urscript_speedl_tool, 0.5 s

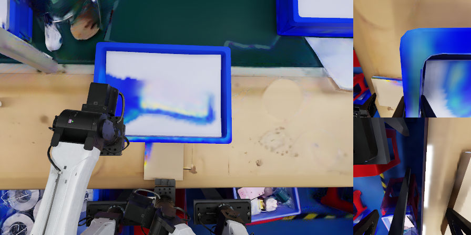R -15 699 -235, -1 100 -4, 3 4 100, 95. L -153 596 -29, 1 99 -14, 2 14 99, 21. Camera 723, 4 100 6, 100 -4 0

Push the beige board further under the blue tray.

speedl(in_tool([-0.001, 0.126, -0.002, 0.02, -0.05, 0.02]), a=5) # right
rq_move(0) # right
speedl(in_tool([0.000, 0.000, 0.000, 0.00, 0.00, 0.00]), a=5) # left
rq_move(255) # left
